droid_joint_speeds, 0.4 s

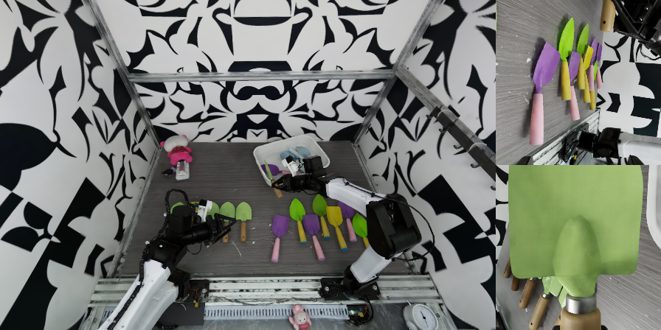R joints 19 98 62 -12 -43 23, 364 -59 140, 25 80 -54, 33 -59 -73, 23. L joints -19 34 24 -21 43 -63, 176 125 176, 37 -84 -39, 9 -38 92, 60. Camera -120 64 884, 63 -1 -78, -1 -100 0

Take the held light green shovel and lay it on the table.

[0.26, -0.07, -0.73, 1.45, -0.13, 1.37, 1.00, -0.32, -0.17, -0.22, 0.34, -0.38, -0.29, 0.37]
